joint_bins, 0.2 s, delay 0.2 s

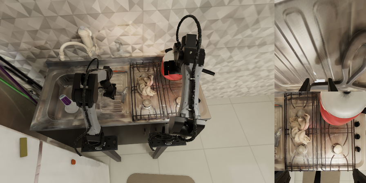R joints -12 77 97 -84 -7 -11, 274 -237 344, 45 2 -89, 1 -100 -2, 93. L joints -8 114 68 -49 10 -83, 317 126 33, -10 -17 -98, 97 -25 -5, 28. Camera -186 -29 945, 50 -1 -86, -6 -100 -2

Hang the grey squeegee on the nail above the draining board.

128 128 128 128 128 128 255 125 135 131 132 127 126 126
